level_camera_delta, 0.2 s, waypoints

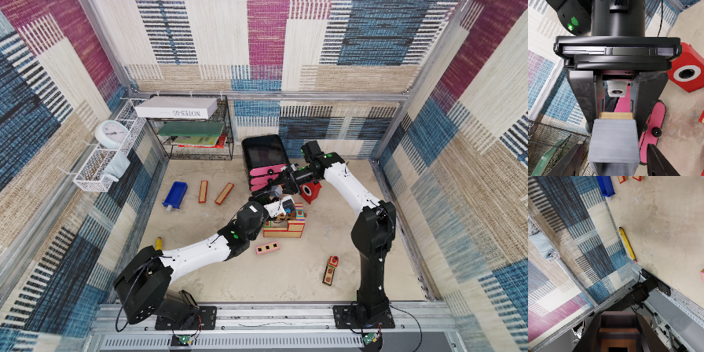R 43 673 485, -90 39 -18, 43 83 -35, 31. L 35 664 456, 42 15 90, 44 83 -34, 54. Camera 911, 1 78 63, 100 -1 0

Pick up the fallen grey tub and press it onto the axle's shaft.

R500500500500500500469 L499503496500501501495
